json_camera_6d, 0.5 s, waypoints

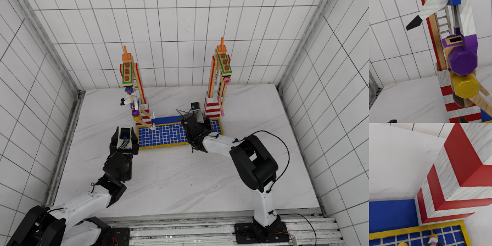R 92 -20 1026, 28 -45 85, 93 -10 -36, 6. L -228 28 838, -11 -83 55, 96 5 26, 47. Camera 933, 0 -55 -83
{"right": {"position": [0.092, -0.020, 1.026], "rotation": [-0.251, -0.886, -0.391, 0.926, -0.102, -0.364], "gripper": 0.006}, "left": {"position": [-0.228, 0.028, 0.838], "rotation": [0.240, -0.562, -0.792, 0.965, 0.048, 0.258], "gripper": 0.047}}

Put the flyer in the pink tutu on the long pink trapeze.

{"right": {"position": [0.091, -0.037, 1.000], "rotation": [-0.251, -0.883, -0.397, 0.929, -0.104, -0.355], "gripper": 0.000}, "left": {"position": [-0.228, 0.028, 0.838], "rotation": [0.241, -0.560, -0.792, 0.965, 0.048, 0.259], "gripper": 0.048}}
